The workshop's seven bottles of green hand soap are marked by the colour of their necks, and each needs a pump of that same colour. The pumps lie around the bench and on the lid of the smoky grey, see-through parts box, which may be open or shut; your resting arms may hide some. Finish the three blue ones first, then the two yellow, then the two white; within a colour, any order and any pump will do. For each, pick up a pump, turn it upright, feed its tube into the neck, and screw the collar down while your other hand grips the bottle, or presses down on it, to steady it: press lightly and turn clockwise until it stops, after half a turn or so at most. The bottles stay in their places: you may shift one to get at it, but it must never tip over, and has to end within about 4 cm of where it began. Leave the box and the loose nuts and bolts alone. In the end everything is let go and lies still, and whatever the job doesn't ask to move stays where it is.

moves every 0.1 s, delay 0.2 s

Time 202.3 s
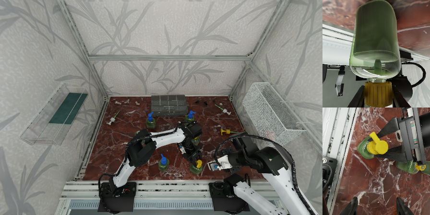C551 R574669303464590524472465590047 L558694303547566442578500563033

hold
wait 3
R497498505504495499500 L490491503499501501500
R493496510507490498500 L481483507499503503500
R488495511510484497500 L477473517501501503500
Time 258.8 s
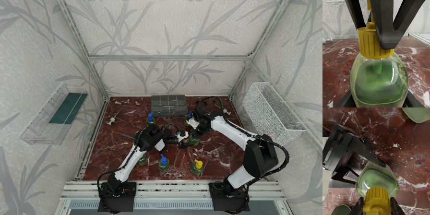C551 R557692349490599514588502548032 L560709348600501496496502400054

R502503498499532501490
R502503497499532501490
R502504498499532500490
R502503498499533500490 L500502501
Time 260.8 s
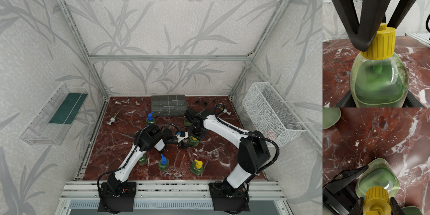C551 R557693349510599513579500439032 L559709347600501493493502400054

R500500502500501501514
R500500501500500501507
hold
R501499502
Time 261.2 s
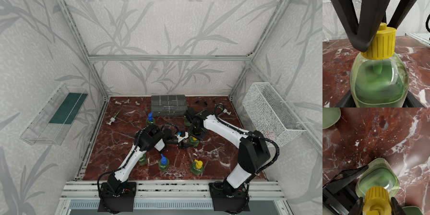C551 R557693349509599512579501439041 L559709347600501493493502400054

R502498503
R502498503
R502498503
R501486504506499502507
R501474503509498504507
R501460502513495506511 L500500502500499500539
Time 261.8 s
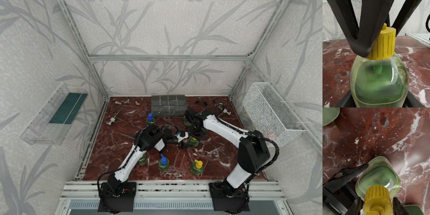C551 R557693348508599512579501439041 L559709347600501493493502400054

R502448502516493508507 L500500502500499500539
R502457501513493506500 L501498501501499499526
R510466510509489502500 L500498501
R517473520507484498500 L500498500
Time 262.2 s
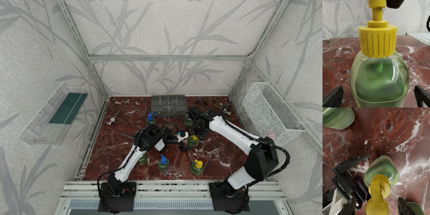C551 R557683348501597522581512442051 L559710347600502494494501400091

R523476530506481495500 L500498499
R524478535505478494500 L501498499
R515485526503481494500 L500498499
R517492526501480493495 L498487497504502496500
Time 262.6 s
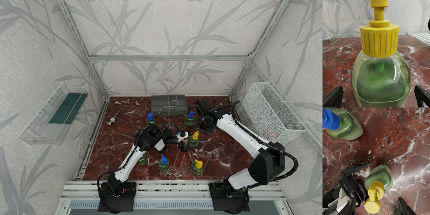C551 R565676356500596529588514454051 L559710348600502495495501400091

R519494527500479491495 L496476496507503494500
R517493526501483493500 L496474496507503493500
R520494528501482492500 L490474497507504494500
R521495529500480491500 L485473498507504494500
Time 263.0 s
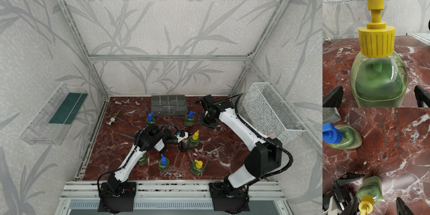C551 R572676363503596527594506467047 L558709346600501494494502400091

R520494529501483492500 L484473500507504494500
R522495531501482491500 L481473504507502494500
R524496531500481490500 L479472506507501494500
R522495530501482490500 L481473505506501495500
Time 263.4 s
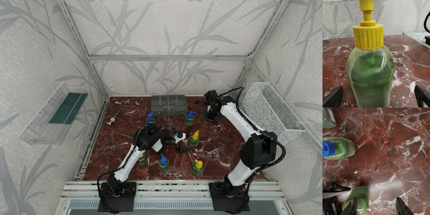C551 R578677370506596526598499480047 L554710345600501493493502400091

R525497531501482489495 L484474507506500495500
R526498531500480489495 L487476507506500495500
R523496530501482490500 L491476506506500495500
R526498532500482490500 L494475506507501495500
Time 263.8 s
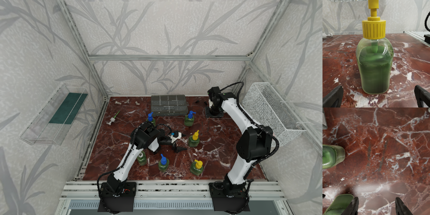C551 R586678379511596525599490498042 L547710346600503495495499400091

R527499532500481489500 L498474505507502495500
R523498530501483490500 L500474504507502494500
R526499530500482490500 L501474504507502494500
R527499533501480489500 L501474503507502494500
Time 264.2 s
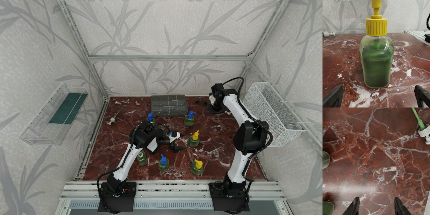C551 R594680388515596525597481513042 L546710347600503496496499400091

R523497532502482491500 L501474503507502494500
R526500531501482490500 L502475504507502495500
R527501534501481489500 L502478503506501495500
R523499532502483490500 L502485502504501497500
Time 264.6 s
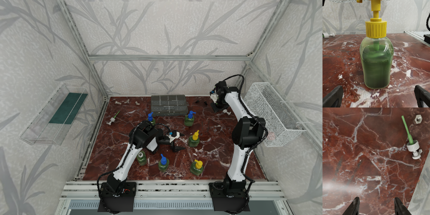C551 R602683395519595526592474529042 L545708347600501495495501400091

R526502532502482490500 L502494502
R528502533502480490500 L501499502
R525500532503482491500 L501500502
R528503532502482491500
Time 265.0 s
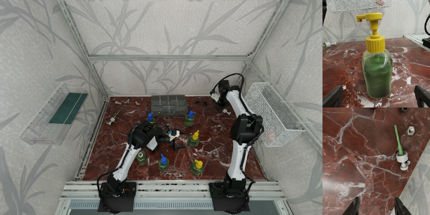C551 R609685402522594527585468542042 L546704347600499494494505400091

R529506531501481490500
R525505529502483491500
R528510524501485492500
R527512521500488494500 L500502501
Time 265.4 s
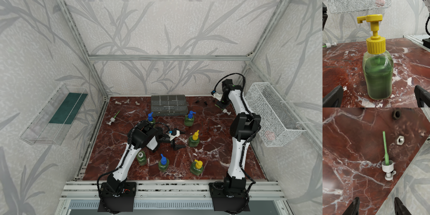C551 R619690410524592530573463557042 L546704348600498494494506400091

R527510521501490494500 L500502500
R522511516501493496500
R516511510500496498500 L500502500
R511507509
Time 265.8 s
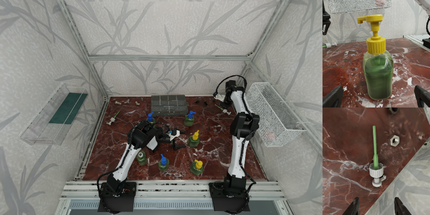C551 R628696414526592528566462565042 L546704348600498494494506400091

R509505510502499499500
R507504509
R505501509
R503502508
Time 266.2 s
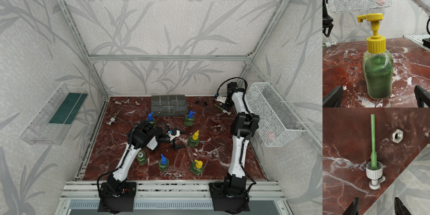C551 R631700414526593527565463566042 L546704348600499494494505400091

R502502509503500500500
R502504509
R501508507501500500500
R501506508
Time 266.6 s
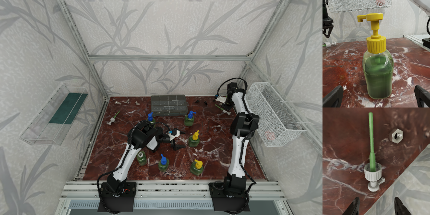C551 R631701414526593526565463566042 L546704348600499494494505400091

R501501508
R502496509503500500500
R502493508504500500500
R501494507503500500500
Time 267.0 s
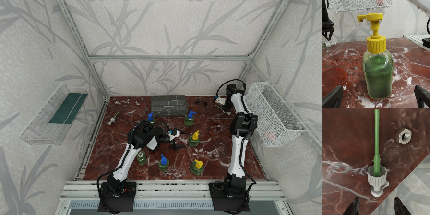C551 R631704414526593525565464567042 L546704348600499494494505400091

R501497505
R501497505
R500498503
hold
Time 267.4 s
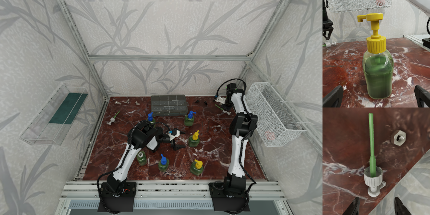C551 R632703416526593527565462566042 L546704348600499494494505400091

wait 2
R500510502499499500500
R501518503498499500500
R501518503
R502517504498499500500
R502512505
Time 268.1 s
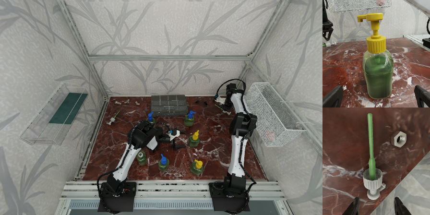C551 R632707416526593524565464567042 L546704348600499494494505400091

R503510506
R502510503500500500500
R501508503
R501509503
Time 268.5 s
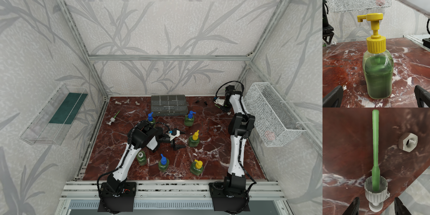C551 R632711417526594524565465567042 L546704348600499494494505400091

R501507504500500500500
R502506505
R502507504
R501507500
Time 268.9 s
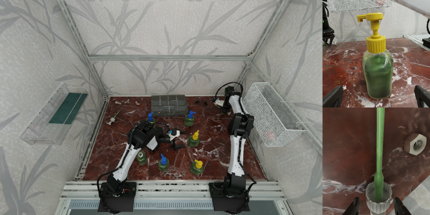C551 R633714418526594523565465567042 L546704348600499494494505400092

R501504500
R500504500
R500504499
R500504499
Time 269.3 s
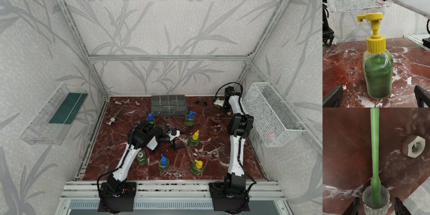C551 R633715418526594524565465567042 L546704348600499494494505400092

R500503499
hold
hold
hold
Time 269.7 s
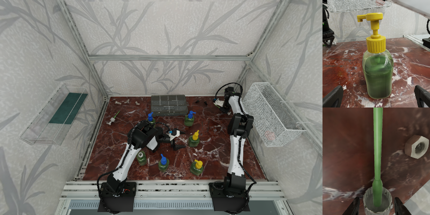C551 R633715418526594523565465567042 L546704348600499494494505400092

hold
hold
R500500500499500500460
R500499500499500500460
R500499500499500500469
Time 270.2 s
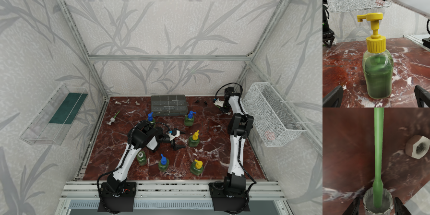C551 R633716418526594523565465567032 L546704348600499494494505400092

R499499499499500500469
R499500499499500500469
R500490505503500499490
R501481511508501499490
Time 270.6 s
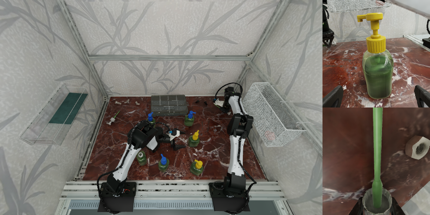C551 R633716418525594523565466568032 L546704348600499494494505400092

R498476498503502498490
R495472484499504498490
R489459489503509499490
R485446499510513499490
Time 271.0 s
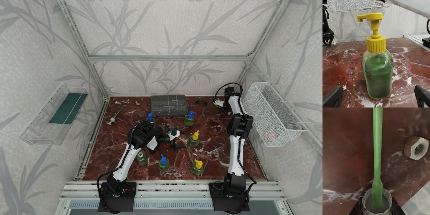C551 R633716417526594522565466568032 L546704348600499494494505400092

R476442503514516500490
R465443498514516501490
R464450493512514502490
R466458486511515502490
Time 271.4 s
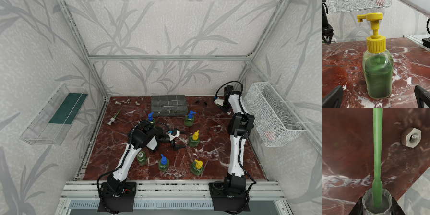C551 R628708414527594522573465559032 L546704348600499494494505400092

R470466481511518502490
R478472483510516502490
R479473483511517502490
R477474481512518502490
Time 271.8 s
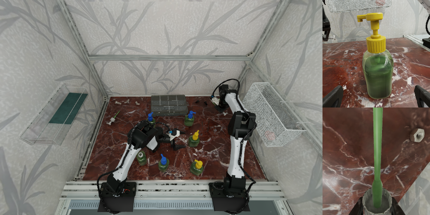C551 R618703408526594520580467550032 L546704348600499494494505400092

R479476480511517502490
R476478478511516502490
R476480477512517502490
R476484473510517502490
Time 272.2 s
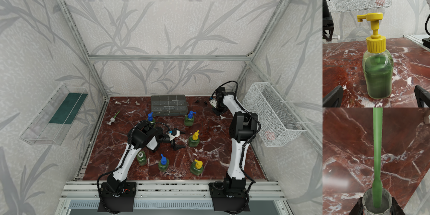C551 R610701399526595519587468537031 L546704348600499494494505400092

R477489472508516502490
R478495473506514502490
R480500472504513501490
R484507475501509500490
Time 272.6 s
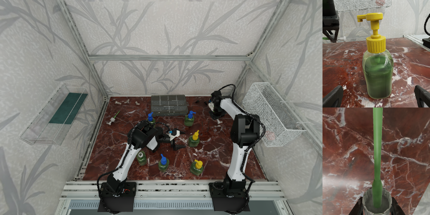C551 R603702389526595517592470526031 L546704348600499494494505400092

R488509480499506499490
R492506487500504498490
R496507494500503498490
R498509497499502498490
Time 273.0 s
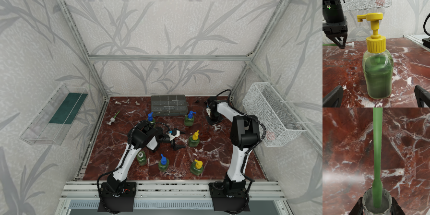C551 R598707380526596510594473521031 L546704348600499494494505400092

R499511498499502498490
R499514498498502497490
R499513498498501497490
R499511498498501497490
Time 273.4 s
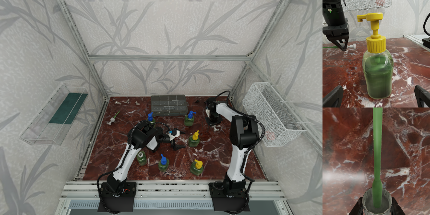C551 R598710380526596507594473521031 L546704348600499494494505400092

R499509499499501497490
R499506500
R499506500500501498490
R499506500499501498490
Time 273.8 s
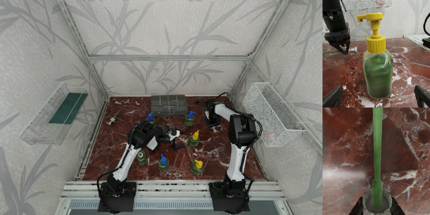C551 R598713379527596504594473522031 L546704348600499494494505400092

R499505500
R499503500
hold
hold
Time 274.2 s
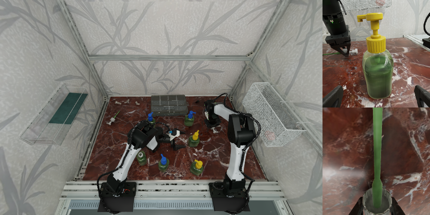C551 R598715379527596503594473522031 L546704348600499494494505400092

R499500501501501498514
R499500501501501498511
R499500501501501498510
hold
hold
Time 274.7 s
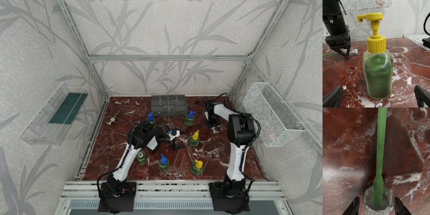C551 R598715379528596503594472522042 L546704348600499494494505400092

hold
hold
hold
hold
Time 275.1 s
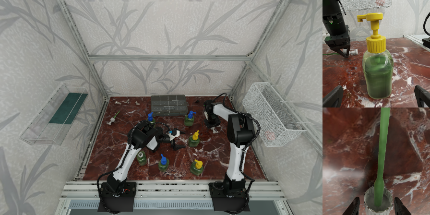C551 R598715379529596503593471521042 L546704348600499494494505400092

hold
R497487494498499500500 L502502500498498504500
R494475488496499500500 L504504500497496508500
R492464495499498502500 L504496499495494512500
R492456503503498504500 L505489497495494513500
R492449510511497507500 L502482492494493515500
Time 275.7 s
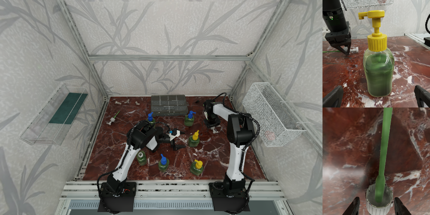C551 R596713378529596501593471523042 L546704348600504497497503400092

R491445514517496510500 L499482488493492516500
R493447510521494512507 L493485480491491518500
R494453506523493512507 L490487475490490518500
R498465502523493513508 L485491471489489518500
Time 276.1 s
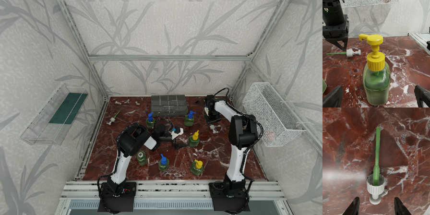C551 R594700382523596514594474521044 L547692344599514503503501400092

R500471503524493513500 L483494470490488518500
R499478507520494511500 L485503479491489515500
R498479509521494510500 L483504479492489515500
R497478511523493511500 L480506477492487516500
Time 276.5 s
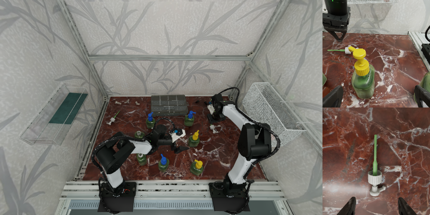C551 R595694379514595529596480520052 L544683335597524510510498401092

R499481507520494509500 L482506478492489514500
R500479508522494510500 L480499476494489512500
R499478510524494510500 L478501476495487511500
R499481507522494510500 L477506475495488511500
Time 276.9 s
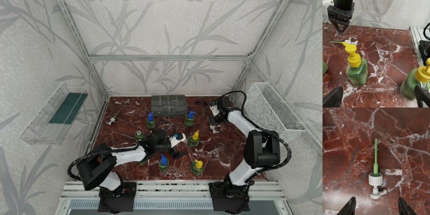C551 R595692379505590543597485520052 L539678326592533518520498402092

R501489507520495509500 L478504472496489509500
R502496507518496509500 L478504475497489508500
R502500506515496508500 L480507477497491508500
R501503505510496506500 L482507481498492507500
